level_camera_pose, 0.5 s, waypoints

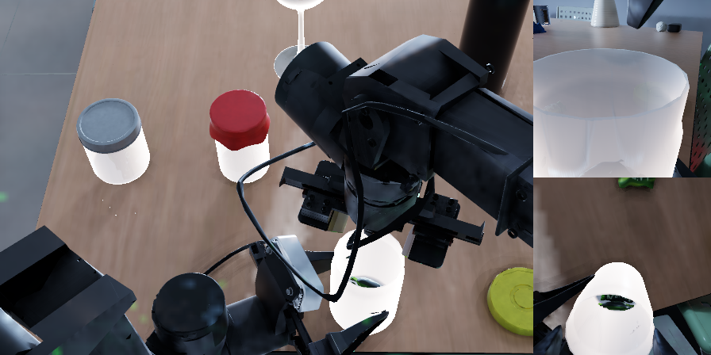R 72 568 341, 6 97 22, 92 3 -38, 56. L 60 654 331, 92 4 39, 39 1 -92, 71. Camera 705, -4 81 59, 100 5 0
R518642335506597522592503462056 L515663333592504539539501408071

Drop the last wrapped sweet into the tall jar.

R534645358504598521597501478037 L515663333592504539539501408030
